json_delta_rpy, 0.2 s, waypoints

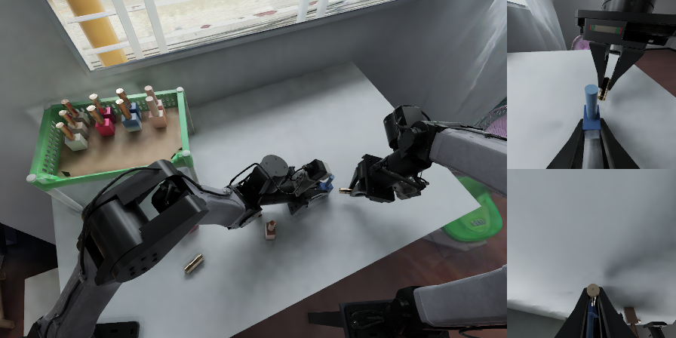R 281 -286 40, 8 24 -97, -98 18 -3, 14. L 295 -205 30, 16 -94 -31, -98 -17 2, 20. Camera 32 -2 622, 48 -6 -87, -7 -100 3

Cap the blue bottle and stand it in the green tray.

{"right": {"position": {"x": -14.6, "y": 33.3, "z": 44.1}, "rotation": {"roll": -12.1, "pitch": 2.5, "yaw": 26.9}, "grip": 0.00}, "left": {"position": {"x": -40.7, "y": 37.6, "z": 87.8}, "rotation": {"roll": -1.4, "pitch": -1.5, "yaw": -8.6}, "grip": 0.00}}
